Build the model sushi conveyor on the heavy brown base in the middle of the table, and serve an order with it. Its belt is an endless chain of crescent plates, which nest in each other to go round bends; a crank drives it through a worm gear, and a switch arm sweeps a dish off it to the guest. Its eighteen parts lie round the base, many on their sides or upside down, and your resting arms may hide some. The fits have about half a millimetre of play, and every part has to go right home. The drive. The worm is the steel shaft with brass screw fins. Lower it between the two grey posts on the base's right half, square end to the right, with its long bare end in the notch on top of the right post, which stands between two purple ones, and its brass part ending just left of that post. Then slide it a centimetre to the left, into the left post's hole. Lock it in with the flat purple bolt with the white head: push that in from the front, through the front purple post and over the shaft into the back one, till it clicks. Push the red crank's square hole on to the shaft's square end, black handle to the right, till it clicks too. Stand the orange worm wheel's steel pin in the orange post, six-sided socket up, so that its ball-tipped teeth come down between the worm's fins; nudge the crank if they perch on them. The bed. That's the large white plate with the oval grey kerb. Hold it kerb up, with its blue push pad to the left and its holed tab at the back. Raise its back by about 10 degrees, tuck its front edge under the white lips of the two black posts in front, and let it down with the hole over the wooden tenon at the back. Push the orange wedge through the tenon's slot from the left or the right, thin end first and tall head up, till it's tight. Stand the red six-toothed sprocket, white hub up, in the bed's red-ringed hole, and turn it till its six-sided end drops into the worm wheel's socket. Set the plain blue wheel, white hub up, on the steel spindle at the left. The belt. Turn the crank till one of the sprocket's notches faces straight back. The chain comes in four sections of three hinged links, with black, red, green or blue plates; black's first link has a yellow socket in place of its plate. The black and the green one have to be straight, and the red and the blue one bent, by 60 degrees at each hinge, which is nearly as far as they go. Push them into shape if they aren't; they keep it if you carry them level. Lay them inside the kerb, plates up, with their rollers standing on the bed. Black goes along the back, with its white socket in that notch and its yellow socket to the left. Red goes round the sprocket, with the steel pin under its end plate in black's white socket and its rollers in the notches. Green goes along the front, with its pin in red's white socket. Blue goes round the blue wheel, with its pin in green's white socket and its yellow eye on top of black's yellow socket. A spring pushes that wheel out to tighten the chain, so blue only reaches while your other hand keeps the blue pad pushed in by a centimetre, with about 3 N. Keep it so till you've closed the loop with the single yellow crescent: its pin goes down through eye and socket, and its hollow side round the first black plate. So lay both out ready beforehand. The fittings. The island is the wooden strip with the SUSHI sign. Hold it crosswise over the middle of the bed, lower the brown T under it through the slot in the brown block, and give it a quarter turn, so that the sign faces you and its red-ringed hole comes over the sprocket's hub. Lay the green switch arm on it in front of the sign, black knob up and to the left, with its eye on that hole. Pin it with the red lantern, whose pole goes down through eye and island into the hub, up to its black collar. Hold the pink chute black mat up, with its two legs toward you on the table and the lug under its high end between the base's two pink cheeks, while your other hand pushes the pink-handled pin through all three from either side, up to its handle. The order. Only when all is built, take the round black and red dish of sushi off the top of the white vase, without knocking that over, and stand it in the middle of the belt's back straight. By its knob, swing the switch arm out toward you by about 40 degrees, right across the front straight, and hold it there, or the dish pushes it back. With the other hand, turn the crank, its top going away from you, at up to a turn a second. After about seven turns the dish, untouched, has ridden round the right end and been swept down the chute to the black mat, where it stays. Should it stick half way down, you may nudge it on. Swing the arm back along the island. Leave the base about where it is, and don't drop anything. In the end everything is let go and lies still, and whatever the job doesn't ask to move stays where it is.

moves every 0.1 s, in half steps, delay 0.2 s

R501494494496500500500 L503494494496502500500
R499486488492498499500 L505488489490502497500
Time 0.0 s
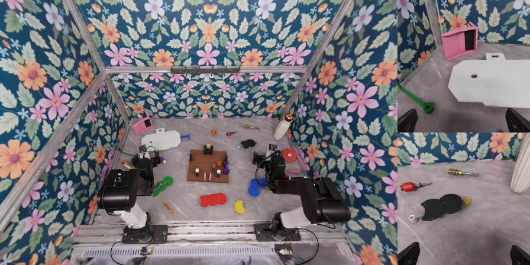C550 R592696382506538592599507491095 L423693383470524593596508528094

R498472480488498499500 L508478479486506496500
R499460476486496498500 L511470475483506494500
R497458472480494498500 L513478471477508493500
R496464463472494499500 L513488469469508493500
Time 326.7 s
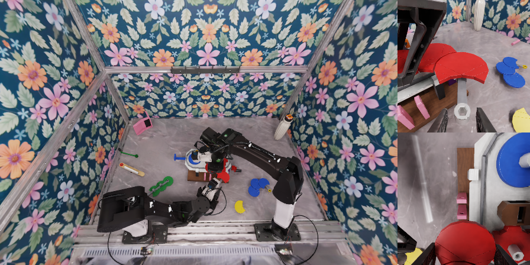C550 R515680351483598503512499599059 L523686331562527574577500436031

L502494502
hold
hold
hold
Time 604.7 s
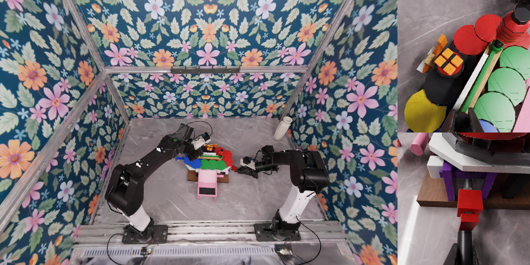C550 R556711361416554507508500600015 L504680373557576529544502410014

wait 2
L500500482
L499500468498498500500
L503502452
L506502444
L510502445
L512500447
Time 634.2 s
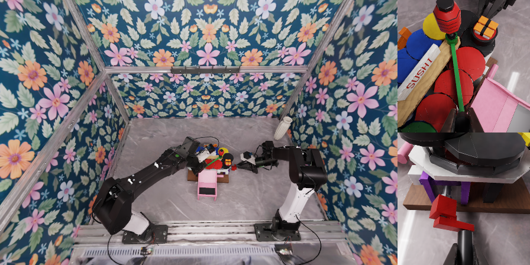C550 R556710366415552508508499600015 L509680356557577530545501411014

R485466436
R486448444
R488432462
R488422477
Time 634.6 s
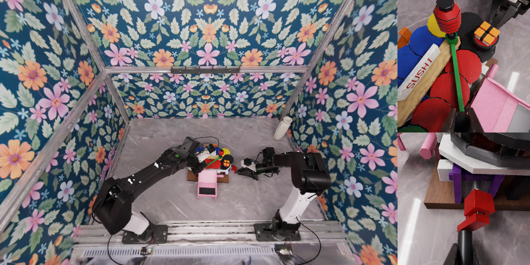C550 R556710357415553508509499600015 L509680356557577530545501411014

R488424497499496506500
R489428511501496506500
R490438521503496506500
R491444529508498505500
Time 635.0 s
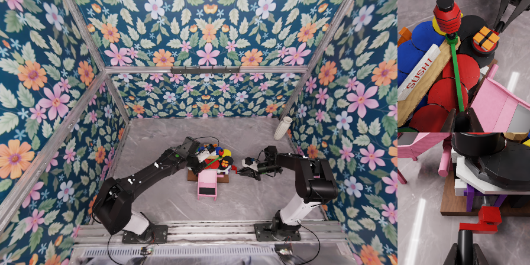C550 R556702355416554505509504600015 L509680356557577530545501411014

R492454537508496505500
R491464541505496507500
R491478541503496508500
R490488537501498508500
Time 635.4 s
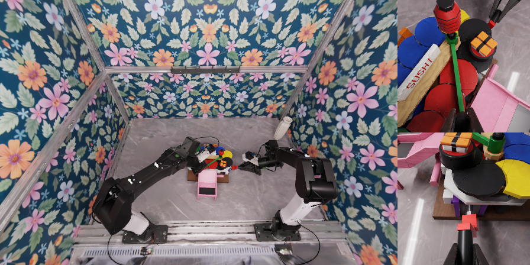C550 R556697362417555506508501600015 L509680356557577530545501411014

R490498535503498508500
R490506535505498509500
R491520529505498509500
R489532525505500509500
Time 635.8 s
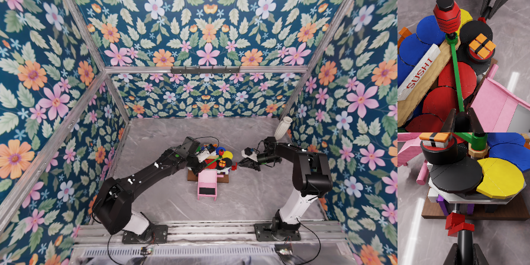C550 R556699366416555505508503600015 L509680356557577530545501411014

R489544507505500509500
R487550493503500506500
R486546476503498506500
R486544464
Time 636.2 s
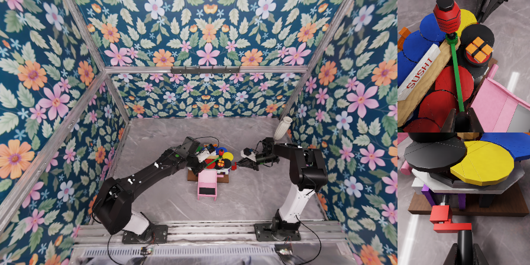C550 R556705368415553506508501600015 L509680356557577530545501411014

R486532462
R486526458
R490516463494500499500
R496512463492500495500
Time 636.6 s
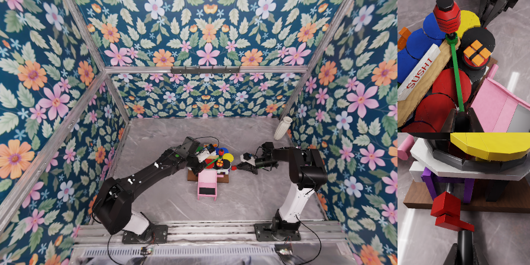C550 R556710366415552508508497600015 L509680356557577530545501411014

R495508469492500495500
R497506474492500495500
R497506475492500495500
R497506475490498495500
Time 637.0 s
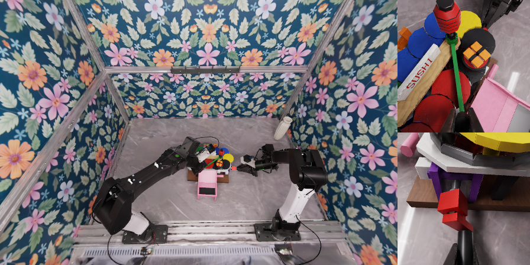C550 R556711365415551509508497600015 L509680356557577530545501411014

R497506475490498495500
R497506475490498495500
R497506475490498495500
R497506475490498495500
R497506475490498495500
R497506475490498495500
R497506475490498495500
R497506475490498495500
R497506475490500495500
R497506475490500495500
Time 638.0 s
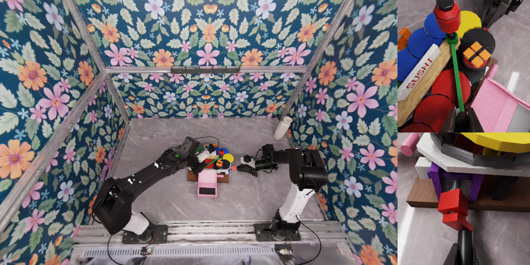C550 R556711365415551509508497600015 L509680356557577530545501411014

R496504481492500495500
R497502490
R496500496
R496500496
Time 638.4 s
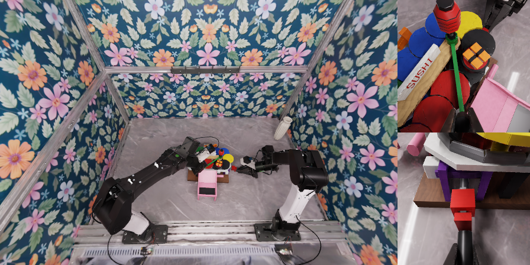C550 R556712362415552507509500600015 L509680356557577530545501411014

R492498485500496500500
R485496474500496504500
R486488462
R485480456
R486460458
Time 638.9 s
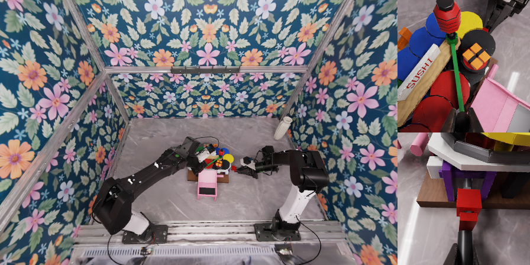C550 R556711360415553507509500600015 L509680356557577530545501411014

R486446464
R486434478
R487426493499496506500
R487432507499496508500
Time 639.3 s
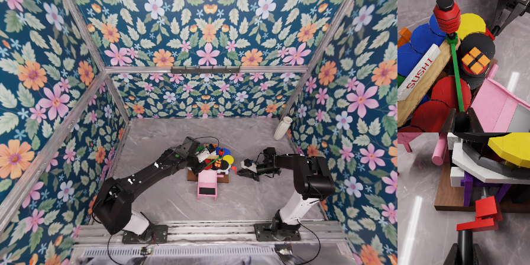C550 R556706355416554507508500600015 L509680356557577530545501411014

R488436519499496508500
R489444529501498510500
R490446539505498511500
R491458549507498511500
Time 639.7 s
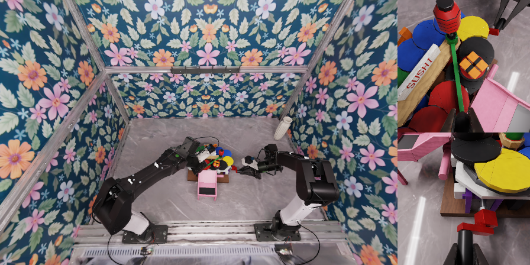C550 R556700356417556505508503600015 L509680356557577530545501411014

R490468553505498513500
R492482557507498513500
R491490565511498513500
R493506568517498512500
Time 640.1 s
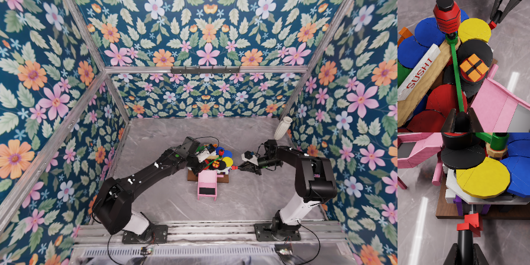C550 R556698360417556502508507599015 L509680356557577530545501411014

R492522559515498512500
R489540541513498511500
R487554527511498511500
R486560500507498511500
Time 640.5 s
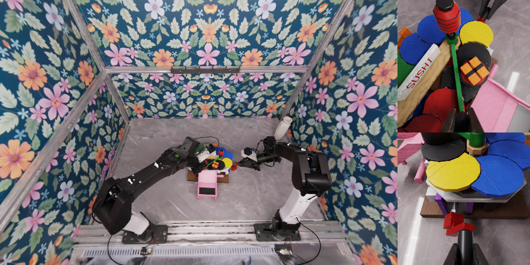C550 R556701367417555505508503600015 L509680356557577530545501411014

R484560478505498511500
R483546456501498508500
R483532438497498510500
R481502432495498510500
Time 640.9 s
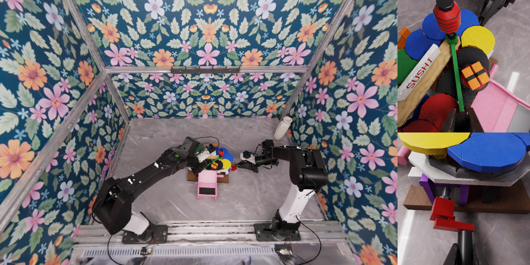C550 R556709366417555508508497600015 L509680356557577530545501411014

R484472440501498506500
R487450456
R487436470
R487432489499496506500
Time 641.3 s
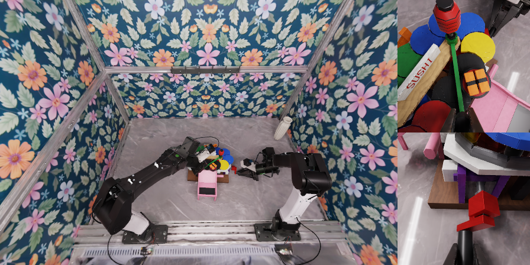C550 R556709356416554507508500600015 L509680356557577530545501411014

R488428501499496508500
R488434515499496510500
R489438523501496510500
R490444535505498511500
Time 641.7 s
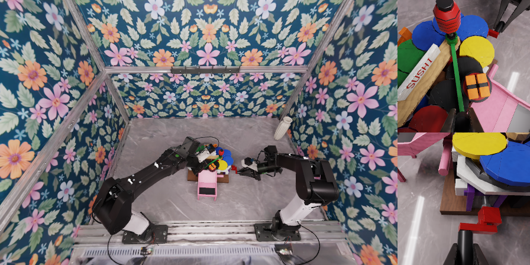C550 R556702355417556506508502600015 L509680356557577530545501411014

R489448545507498513500
R490462551507498513500
R490474555504498515500
R492486559508498515500
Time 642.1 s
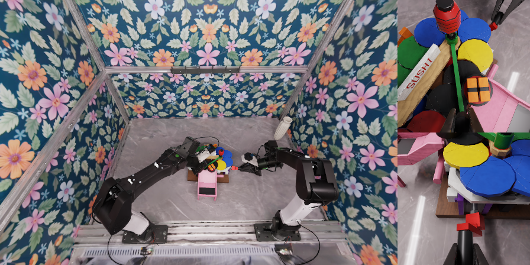C550 R556698359418557504508503600015 L509680356557577530545501411014

R491498565513498513500
R490516557513498513500
R489530549513498513500
R489544529511498513500
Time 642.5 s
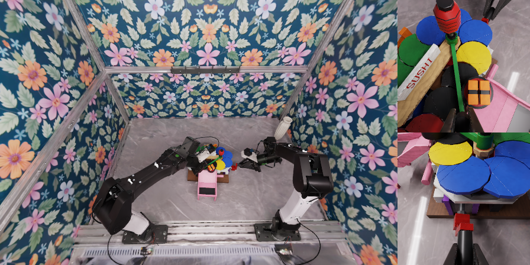C550 R556699365418556504508504600015 L509680356557577530545501411014

R487554511509498513500
R485556486505498511500
R484554466503498510500
R484534444499498510500
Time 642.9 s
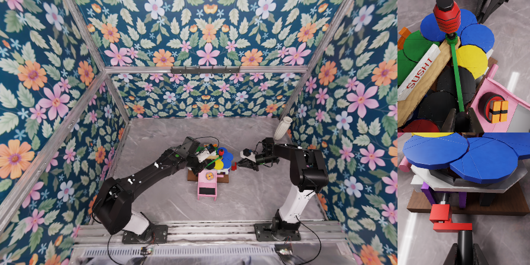C550 R556707368417555507508499600015 L509680356557577530545501411014

R483518430495498510500
R483482436499498510500
R485460450503498506500
R488442464501498506500
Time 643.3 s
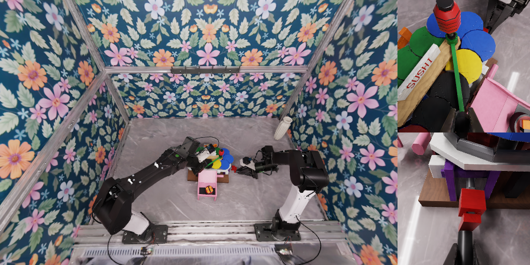C550 R556711359416554506508501600015 L509680356557577530545501411014

R488430479499498506500
R488428497499498508500
R489430509499496508500
R490436521499496510500
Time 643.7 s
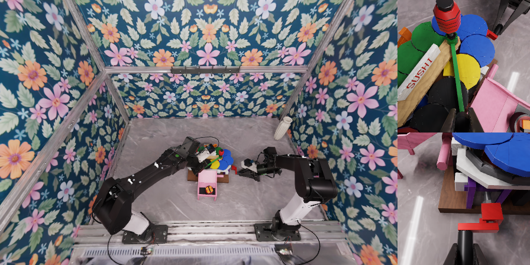C550 R555704355417555507509500600015 L509680356557577529545501411014

R489440529503496512500
R489448541505498513500
R489456547507498513500
R490470551504498515500
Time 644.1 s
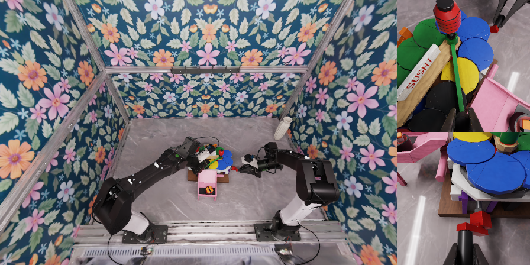C550 R556699358418557506508502600015 L509680356557577529545501411014

R492478559508498515500
R491492563510498515500
R491504567514498516500
R490522551513498513500
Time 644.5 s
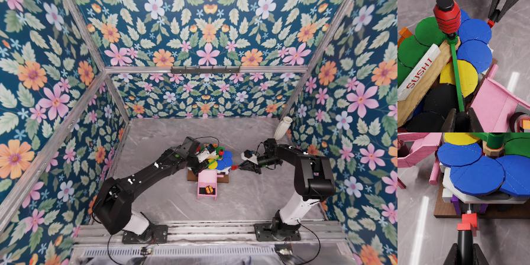C550 R556698362418557503508506600015 L509680356557577529545501411014

R489538543513498513500
R488548519511498513500
R486558500507498511500
R484552480505498511500
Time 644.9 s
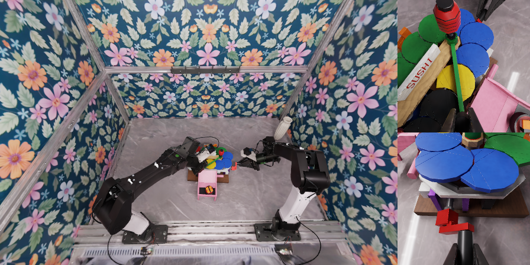C550 R556703368417556505507502600015 L509680356557577529545501411014

R486544466501498510500
R484530462497498512500
R484518464495498511500
R491506475495500508500
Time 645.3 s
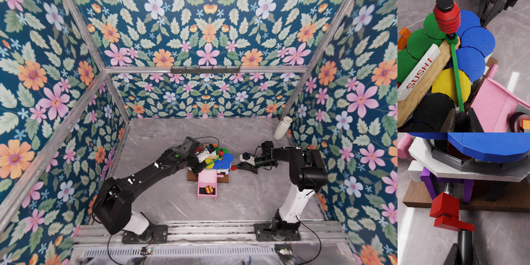C550 R556711365417555507507498600015 L509680356557577529545501411014

R496500483498500504500
R497498490
R497498494
R496498496
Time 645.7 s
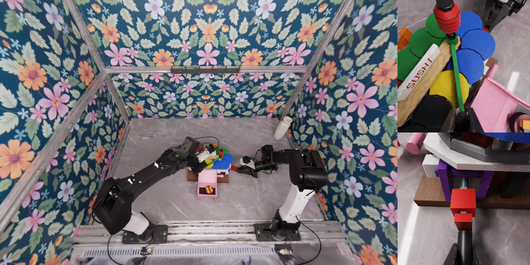C550 R556712362416554506508500600015 L509680356557577529545501411014

R496498496
R496498496
R496498496
R496498496
R496498496
R496498498
R496498498
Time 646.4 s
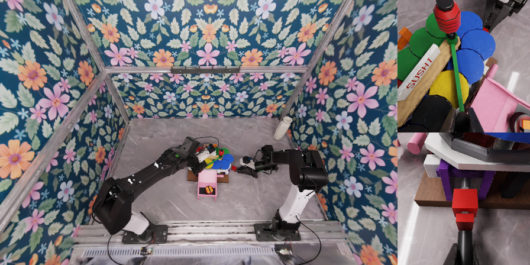C550 R556712362416554506508500600015 L509680356557577529545501411014

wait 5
L493498513500502502500
L485498529
L482498538
L479498548
L483498546
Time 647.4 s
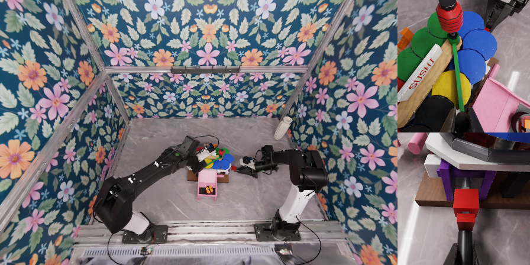C550 R556712362416554506508500600015 L507680358556577530545501411014

L489500547500506502500
L493500546500508502500
L495500546500508500500
L498502536498508500500
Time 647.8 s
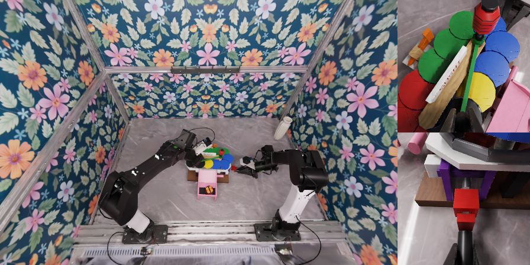C550 R556712362416554506508500600015 L504680367555578530546502411014

L501502530498506498500
L502502516
L501502506
hold
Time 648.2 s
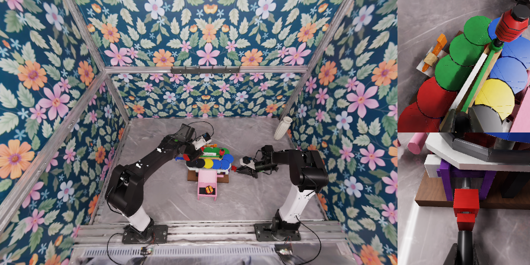C550 R556712362416554506508500600015 L504680373556578530545502411014

hold
hold
hold
hold
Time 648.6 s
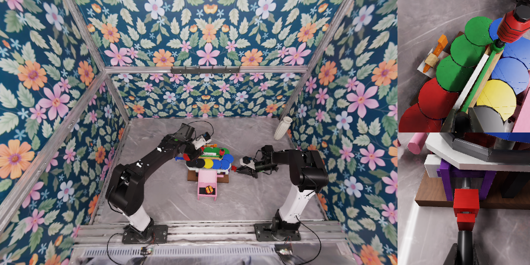C550 R556712362416554506508500600015 L504680373556578529544502410014

hold
hold
hold
hold
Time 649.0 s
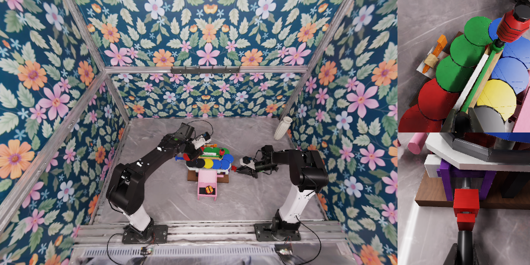C550 R556712362416554506508500600015 L504680373556577528543501410014

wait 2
R496498498500500500521 L500500500500500500522
R496500500500500500521 L500500500500500500522
R502502502500502498514 L498500502500500500514
R520502516504508496500
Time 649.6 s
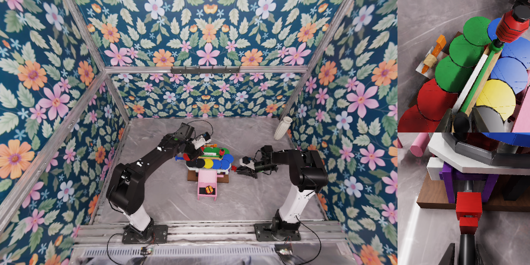C550 R553712359415552503504502600035 L504680373557577528543501410034

R524504519505508494500 L496498502
R526504521505508492500 L496500504
R526504523507508493500 L496500504
R526504523507508493500 L496500504
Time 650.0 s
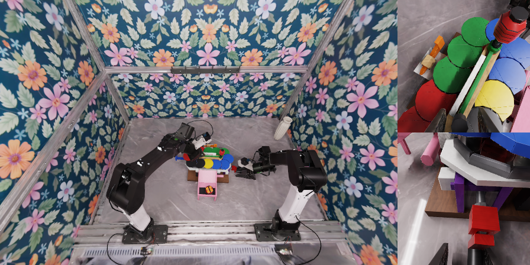C550 R552711359414551502504503600035 L505680372558577527542500409035

R526504523507508493500 L496500504
R526504523505508492500 L496500504
R526504523505508492500 L496500504
R522504520505506492500 L494500503
R522504520507506493500 L496500502
R522504520505506492500 L496500502
R522504520505506492500 L496500502
R520504520505506492500 L496500502
R520504520505506492500 L496500502
R520504520505506492500 L496500502
R520504520507506493500 L496500502
R520504520505506492500
R518504518505506492500
R516504516505504492500
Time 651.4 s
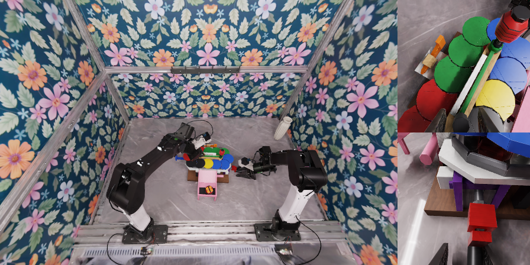C550 R553711359414551503505503600035 L504680373557577528543501410035

R516504516505504492500
R516504516505504492500
R516504516505504492500
R514504516505504492500
R514504516505504492500
R512504515505502492500
R513504513505502492500
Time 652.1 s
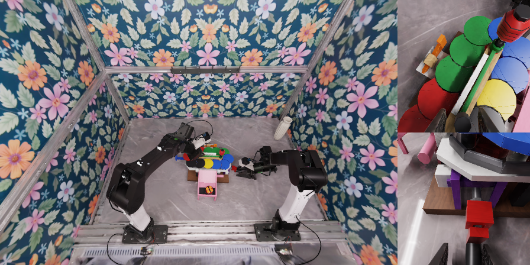C550 R553711359414551504506503600035 L504680373557577528543501410035

R511504513505502492500
R511504513505502492500
R511504513505502492500
R511502513505502492500
R511502513505502494500
R511502513505502494500
R511502513505502494500
R511502513505502494500
R511502513505502494500
R509502511505502494500
R505502507505500494500
R502502504
